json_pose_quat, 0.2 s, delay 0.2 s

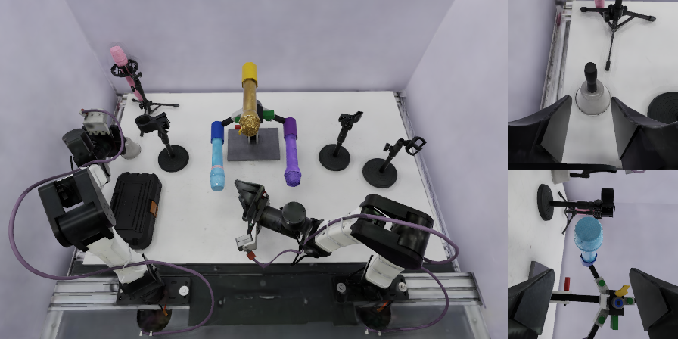R 231 58 170, 42 91 -6, -1 7 100, 88. L 456 474 131, 94 2 -34, 2 -100 0, 50. Camera -157 12 948, 51 1 -86, -1 -100 -1
{"right": {"position": [0.231, 0.058, 0.170], "rotation": [0.159, 0.144, 0.715, 0.666], "gripper": 0.088}, "left": {"position": [0.456, 0.474, 0.131], "rotation": [0.006, -0.819, -0.011, -0.573], "gripper": 0.050}}

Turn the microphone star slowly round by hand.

{"right": {"position": [0.268, 0.078, 0.168], "rotation": [0.160, 0.143, 0.731, 0.648]}, "left": {"rotation": [0.006, -0.819, -0.011, -0.574]}}
